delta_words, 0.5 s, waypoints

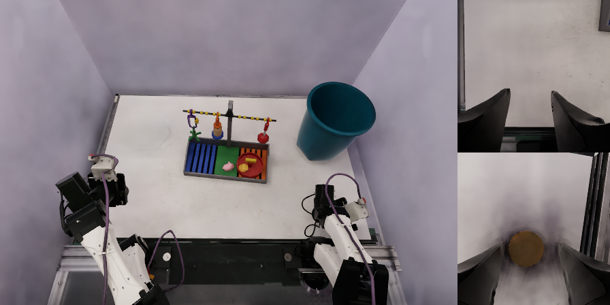R 445 967 247, 76 64 9, 15 -3 -99, 64. L -345 784 301, 1 65 76, 100 0 0, 47. Camera 987, 2 87 49, 100 -2 0

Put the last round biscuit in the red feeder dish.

R up 1 away 7 tipaway 2 open 1 L close 1
